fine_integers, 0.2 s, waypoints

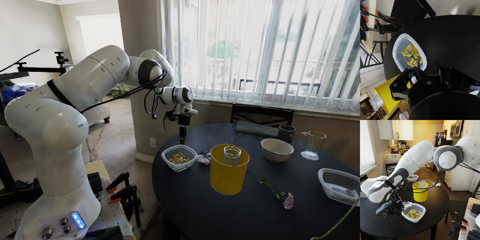R 560 216 66, -39 -42 -82, 55 61 -57, 50. Camera 59 -512 608, 51 76 -40, 83 -56 0
55999,21570,6646,-10154,-26093,8186,4992

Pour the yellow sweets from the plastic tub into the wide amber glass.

54402,19914,4353,-10208,-26271,8069,4963
